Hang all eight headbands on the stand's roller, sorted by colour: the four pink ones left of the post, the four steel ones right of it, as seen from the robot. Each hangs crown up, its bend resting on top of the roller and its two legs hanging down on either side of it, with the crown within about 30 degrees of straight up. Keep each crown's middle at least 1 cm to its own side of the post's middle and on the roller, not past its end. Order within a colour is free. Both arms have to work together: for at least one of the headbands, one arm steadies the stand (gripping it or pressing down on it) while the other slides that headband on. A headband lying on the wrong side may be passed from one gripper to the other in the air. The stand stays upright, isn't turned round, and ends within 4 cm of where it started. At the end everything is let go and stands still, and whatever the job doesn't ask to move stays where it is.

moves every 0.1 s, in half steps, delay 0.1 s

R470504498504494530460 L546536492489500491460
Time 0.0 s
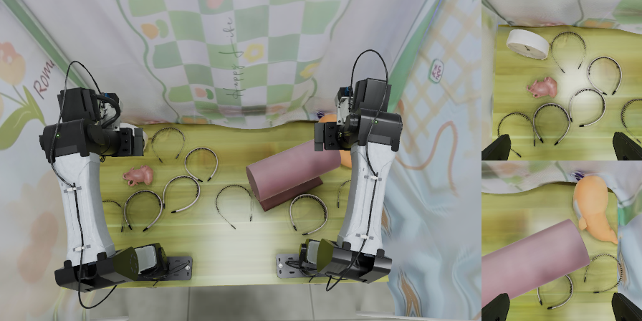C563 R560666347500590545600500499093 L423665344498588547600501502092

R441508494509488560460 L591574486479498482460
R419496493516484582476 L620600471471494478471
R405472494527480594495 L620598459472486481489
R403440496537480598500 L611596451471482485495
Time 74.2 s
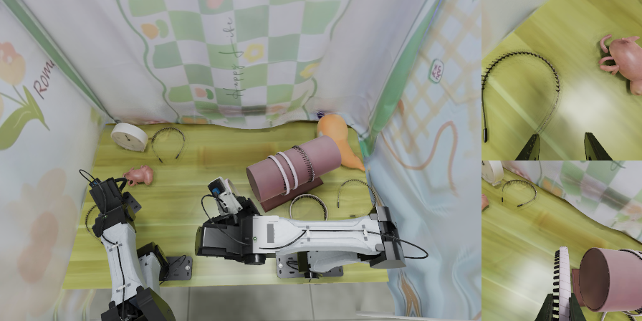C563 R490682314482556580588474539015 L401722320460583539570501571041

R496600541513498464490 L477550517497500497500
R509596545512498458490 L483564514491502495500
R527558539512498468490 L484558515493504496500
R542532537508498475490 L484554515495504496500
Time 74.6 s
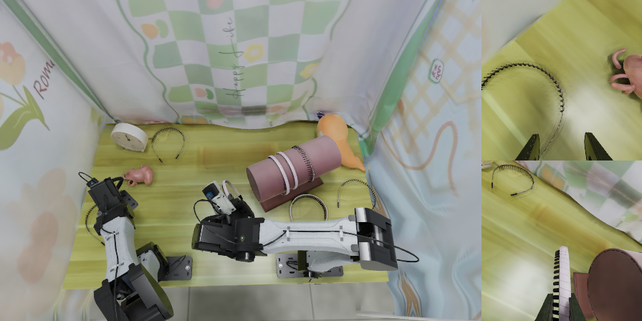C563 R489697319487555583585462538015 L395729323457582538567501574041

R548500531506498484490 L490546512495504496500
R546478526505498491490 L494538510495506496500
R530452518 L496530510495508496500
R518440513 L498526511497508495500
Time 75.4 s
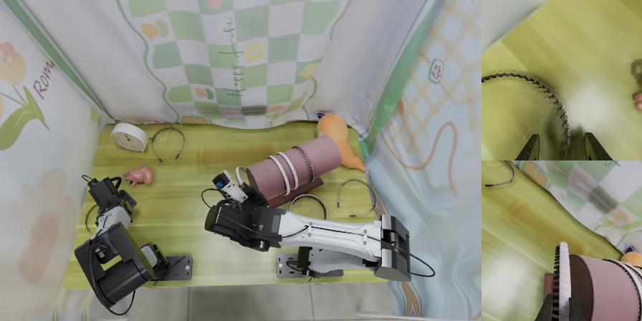C563 R498690325492554584579452538015 L390739327457582537566502575041

R517458514499502510490 L505516507498506496500
R528466519500502513490 L506510505498506496500
R539474523493502523490 L506506505500506497500
R544486522489500531490 L507506504498506496500
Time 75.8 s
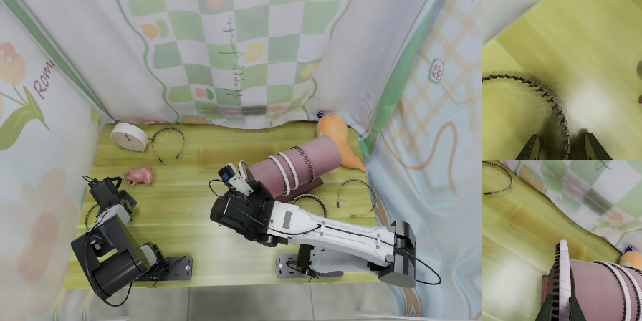C563 R502684327489555583583459538015 L389740327457583536566502575041

R545504518483496532490 L507506504498506496500
R539514513479492537490 L507506504498506496500
R533522510476488537490 L506504502498506499500
R530526508476486537490 L506504502498506499500
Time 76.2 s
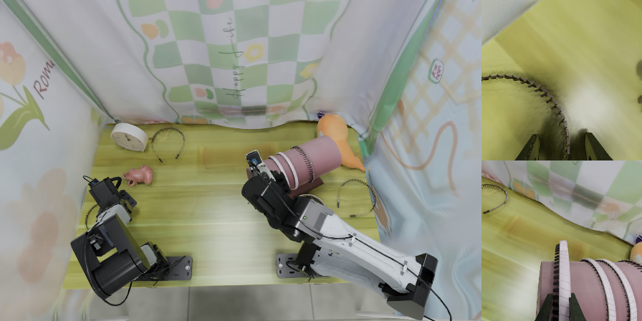C563 R512683332482556581592481534015 L389741328457583537567501574041

R523528507481482528490 L506504502
R519528506486480522490 L504504501
R500520500491478513490 L504504501
R485510493493478508490 L503504500
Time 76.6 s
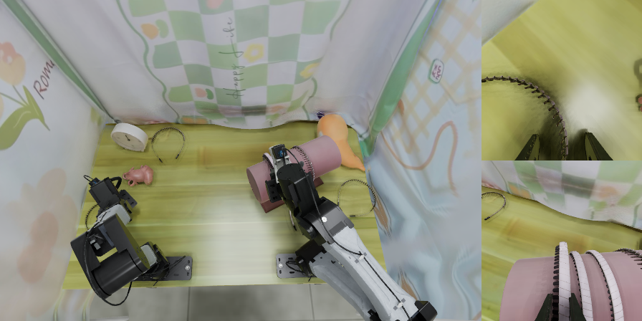C563 R521686335474558577594498533015 L390741328458583537568502573041

R475502492496482505490 L503504500
R480500493499488504490 L503504500
R485500495499492504490 L504504498
R490500496499492504490 L503504500
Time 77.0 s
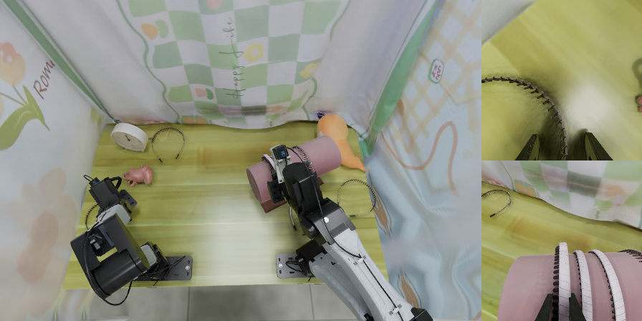C563 R521687335470559575593499538015 L390741328458583538568501573041

R490498496499494504490 L503504500
R491498498 L503504500
R496498499 L504504498
L503504497
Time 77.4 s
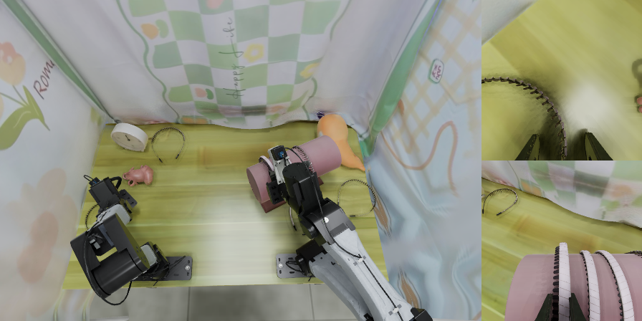C563 R519687334467559574591500541015 L390741328458583538568501573041

L503504497
L503504497
L503504497
R503496500500500500514 L503504497498500499460
R503492497500502500512 L503504497498500499460
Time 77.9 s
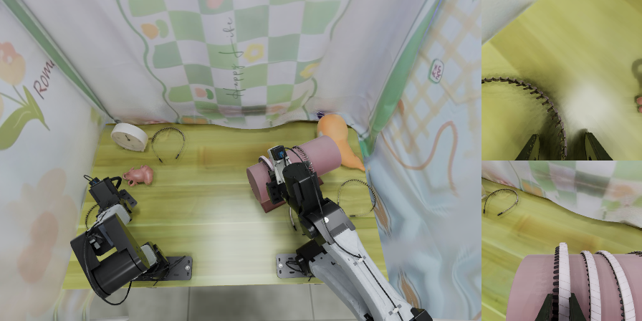C563 R519687334466559574591500541015 L390741328458583538569501573029

R509480487497500500509 L501502496498498499484
R517470480495502503500 L503502497
R523454486485504514522 L503496497
R528444495479508524522 L503488497
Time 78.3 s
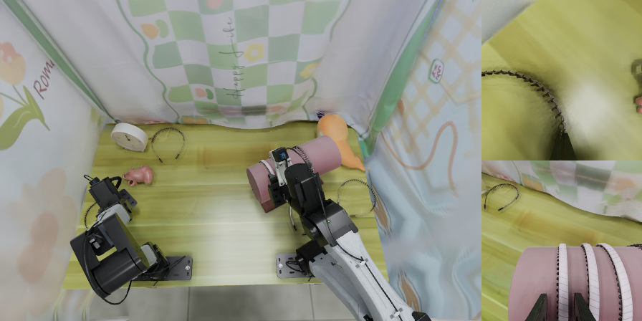C563 R521687332467562572591502540031 L390741329459583538569501573001

R529442509472508542511 L505458504500502500499
R525444517466506555500 L508430512504504501499
R527426524474504570500 L530402539516518506499
R527406526486500580500 L544376572531530511499
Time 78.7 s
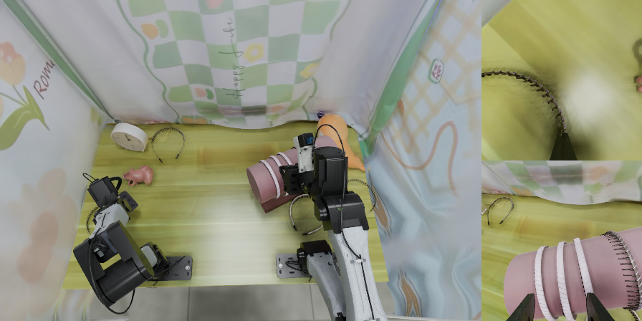C563 R532680335465566566594527523047 L393738325464587533570502571001

R534388522503500585500 L576366589539544510499
R537376519516500582500 L601372588540552508499
R512404508520494557500 L623376572541560504499
R489434501517488533500 L632376558543560503499
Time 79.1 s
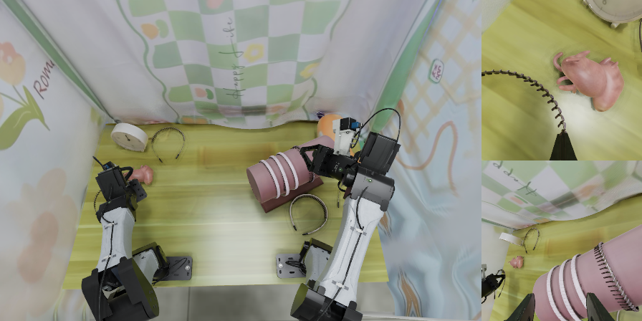C563 R543668341449552568577563510047 L408723336474581553586495550001

R480458493513488516500 L639376535544562498499
R488472495508492507500 L645376519544564495499
R494480498505496504500 L645378501543566493499
R497484497 L645376491542566491499
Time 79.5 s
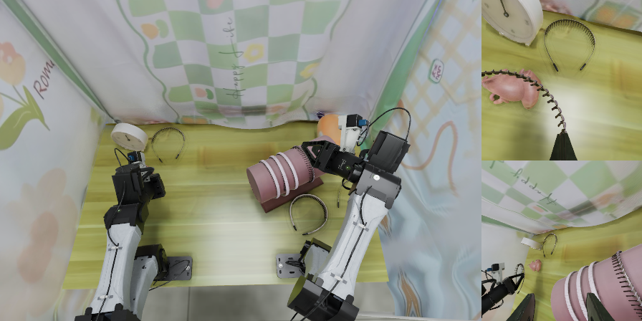C563 R541663341441543569570570517047 L431709340499570572598486515001

R498488499 L646378496540568487499
R500494500 L644376508540566484499
L649384520537566484499
L657388527536568483499
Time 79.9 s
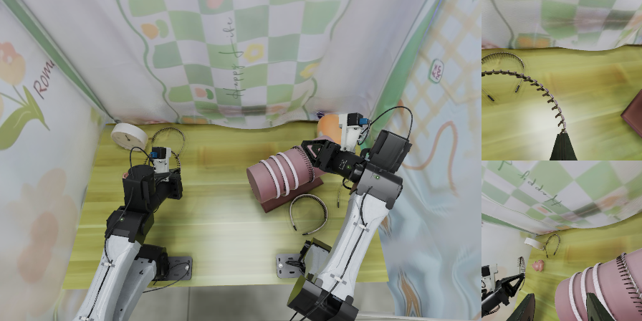C563 R541661340440541569569570519047 L455694340532554578595481474001

L662394518533568483499
L665398505533570483499
L668398486534570482499
L668402473534570479499
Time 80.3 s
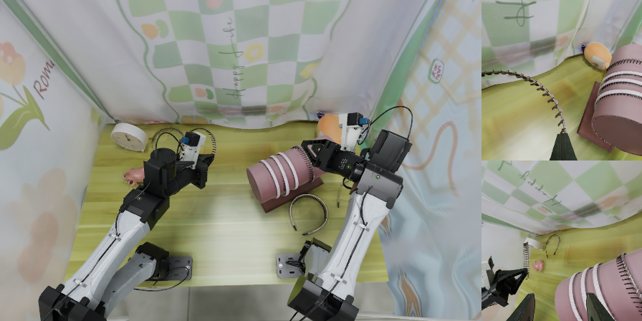C563 R541661340440541568569570519047 L482683344564541566576480438001

L665404455532570478499
L663408443532570478499
L624424446527554481499
L583436453522538484499
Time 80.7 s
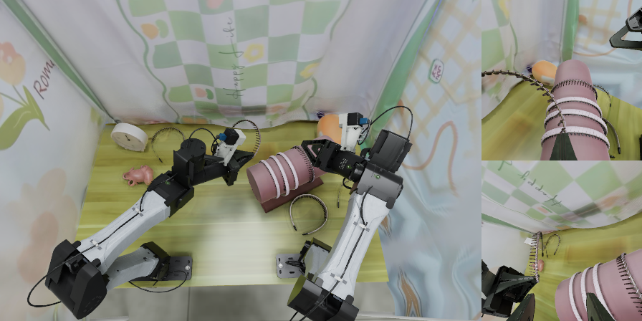C563 R541661340440541569569570519047 L510675339587527541546484413001

L540444471516520487499
L522446484513510488499
L511448491512504489499
L509450492511504491499
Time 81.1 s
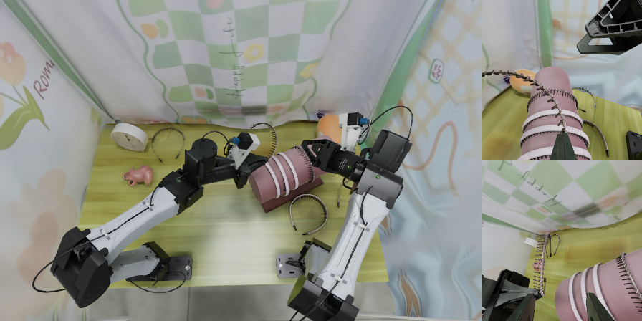C563 R541661340440541568569570519047 L516674335592523532535486408001

L508452494511502491499
L507452495511502491499
L504460495509502492499
L501472496505500494499
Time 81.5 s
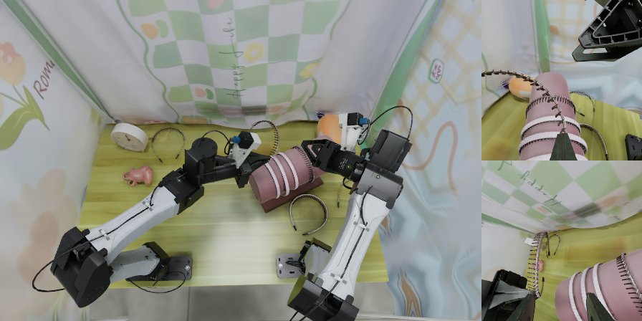C563 R541661340440541568569570519047 L517671335593520531534487407001

L500482497
L498486496
L498488499
L497492500
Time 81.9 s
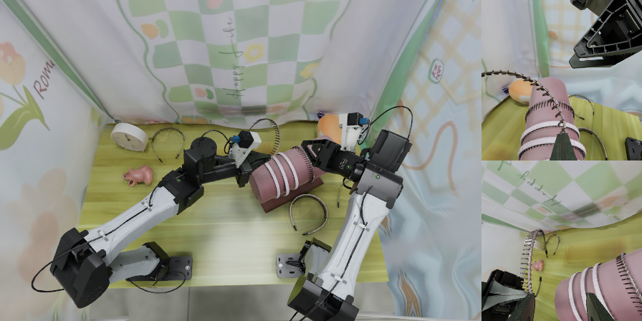C563 R541661340440541569569570518047 L518668335593518531533489406001

hold
hold
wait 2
R472490499498504499500
R442478500500510497500
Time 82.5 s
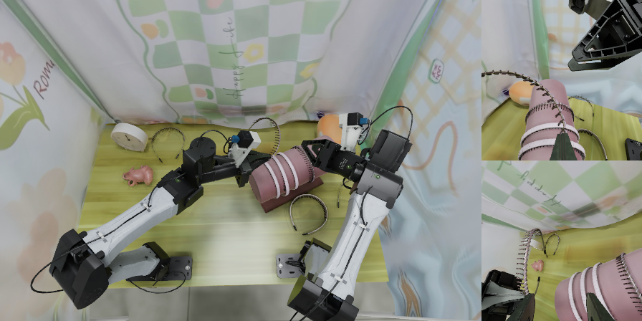C563 R541661341440542569570569519047 L518667334593518531533489406001

R423470500499516502500
R429484500489526509500
R454516523481530513500
R472538545480530511500
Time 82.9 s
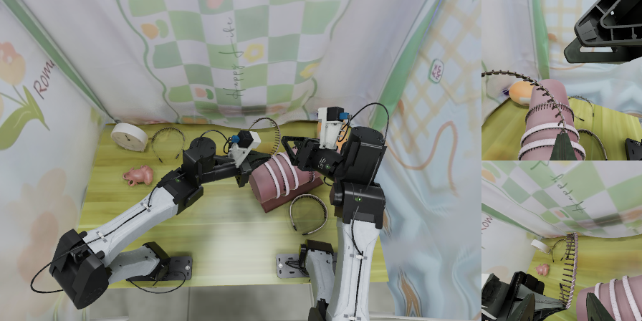C563 R526651339441536572572564528047 L518667334593518531533489406001

R484554558479526509500
R483558559485520505500
R490548542486516504500
R499538520489512501500
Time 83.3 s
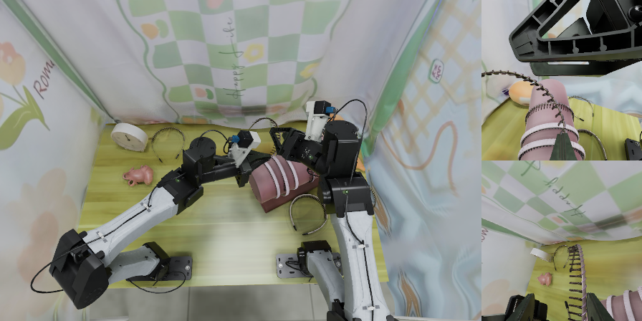C563 R521654347444538574571568519047 L518667334593518531533489406001

R502528510492508501500
R500518503
R499518502
R497518500
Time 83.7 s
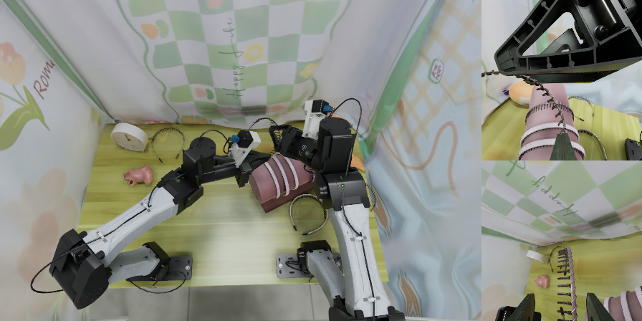C563 R521657349447541574572568514047 L518667335593518531533489406001

R497514500
R497508500
hold
hold
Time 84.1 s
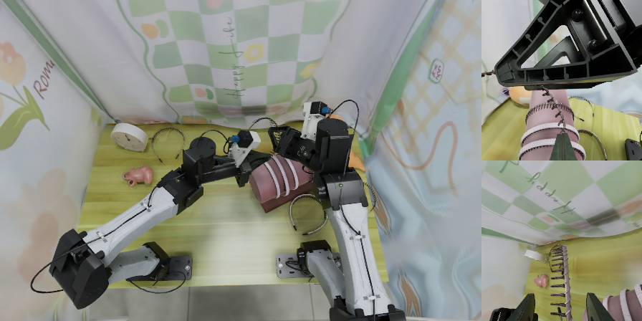C563 R521659349447542574572569512047 L518667335593518531533489406001

hold
hold
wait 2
R500500500500500500460
R500500500500500500460
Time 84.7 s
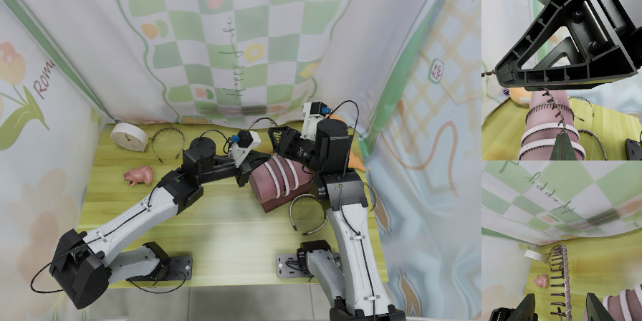C563 R521659349448542574572569512037 L518667335593518531533489406001

R500500500500500500474
R500500500500500500484
R500500500500500500484
R500500500500500500484
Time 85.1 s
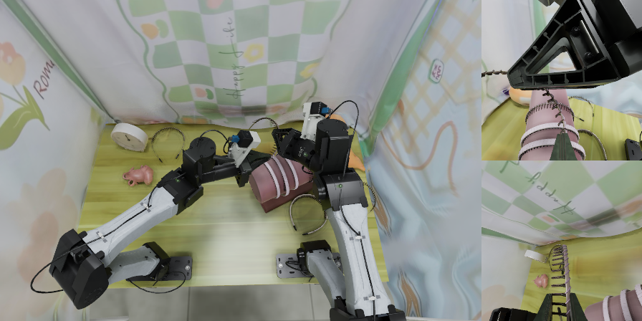C563 R521659349447542574572569512016 L518667335593518531533489406001

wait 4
L497500497502500501531
L491500498502500501532
R503500500 L470500495499498502518
L451504495496498505500
R516490509505500494490 L439524524485484508500
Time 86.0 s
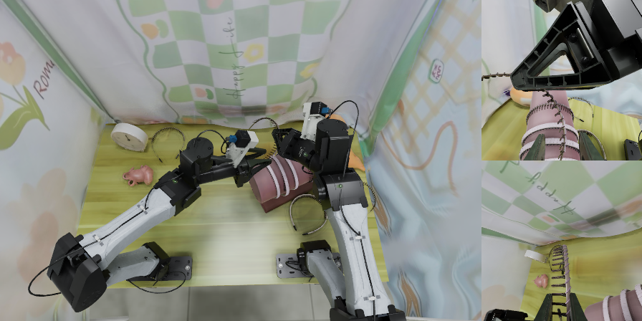C563 R521659349447542574572569512016 L515665334593517533535489407031

R531482516509498489490 L441548550475474513500
R569462533519494474490 L445580588462458517510
R594438544530488462490 L442592619455444519510
R617424551540484450490 L434600638450434521505
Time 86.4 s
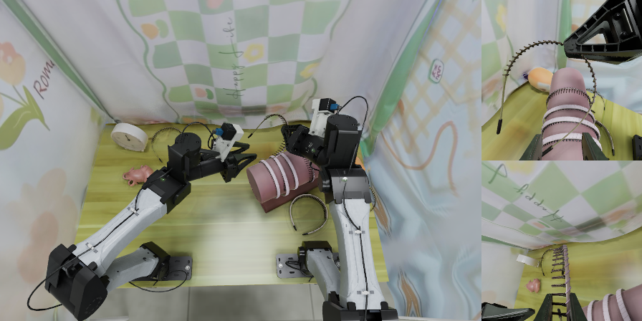C563 R530658353453544577576564510016 L505672342586528543549481415038

R625424547544478440490 L423594642453426520500
R635440540540478432490 L409592633458424522500
R639454535537478426490 L397596625459422523500
R639484525527478426490 L384600614461420524500
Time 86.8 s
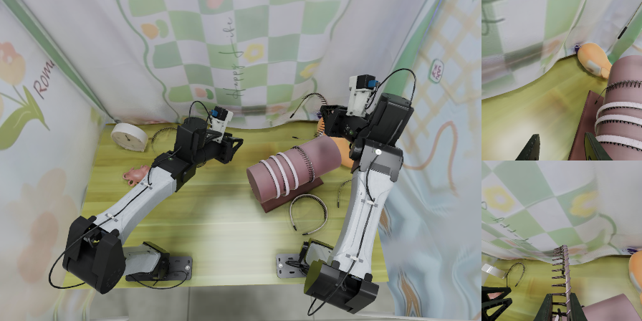C563 R555651362465543583590540517016 L494689363561552560579472445041

R639510517516478427490 L374600603463418524500
R625552505503472442490 L363600588467418527500
R615578499493468457490 L355600579470418529500
R590606491487462484490 L346598562470418532500
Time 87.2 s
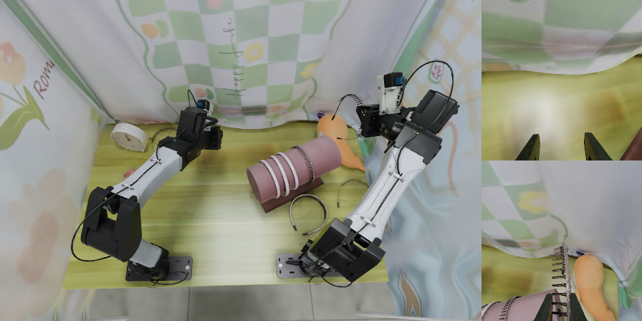C563 R579658364473553581596514522016 L475706378526572564596478486041

R574618487487458502490 L341598550470418535500
R551602486495462515490 L365574534478432531500
R538578490504468520490 L393554524486446525500
R520528499515478510490 L436526513494466516500
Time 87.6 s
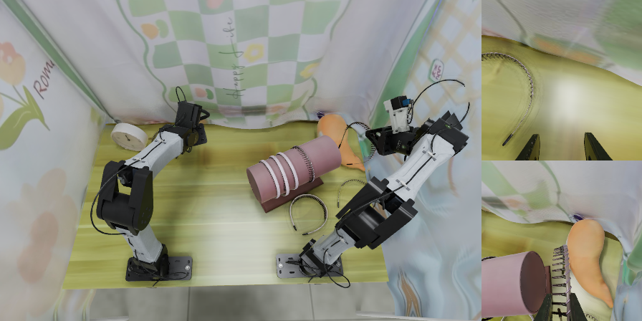C563 R591682360457563565590528532016 L453720385491584554597496524041

R512492508520486501490 L464514508498480509500
R505472510521490497490 L480510504498488506500
R505472507516494500490 L485512503496492505500
R505478507513498500490 L487512502497494503500
